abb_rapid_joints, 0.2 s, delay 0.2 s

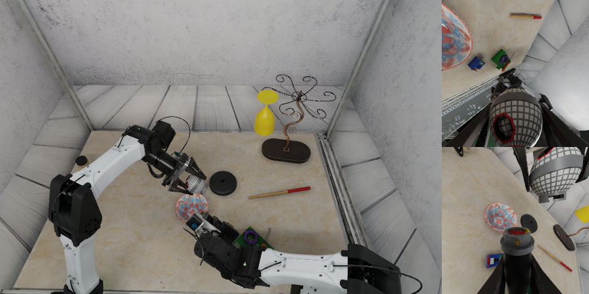R joints 72 71 34 -4 44 -4, 208 -44 151, 83 30 -47, 53 -68 51, 31. L joints -25 115 105 -74 58 -41, 304 9 224, -30 -79 -53, 36 -61 71, 64. Camera -131 -80 895, 66 2 -75, 2 -100 -1
T_ROB_R: MoveAbsJ [72.4,71.0,34.2,-4.2,44.2,-4.1], vmax, fine, tool0;
T_ROB_R: g_MoveTo 31.3;
T_ROB_L: MoveAbsJ [-24.6,115.2,105.1,-74.1,58.1,-40.9], vmax, fine, tool0;
T_ROB_L: g_MoveTo 64.1;

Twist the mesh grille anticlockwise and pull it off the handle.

T_ROB_R: MoveAbsJ [71.9,79.6,44.8,-22.1,29.2,15.9], vmax, fine, tool0;
T_ROB_R: g_MoveTo 16.8;
T_ROB_L: MoveAbsJ [-24.4,115.1,104.9,-74.2,58.4,-41.1], vmax, fine, tool0;
T_ROB_L: g_MoveTo 53.7;
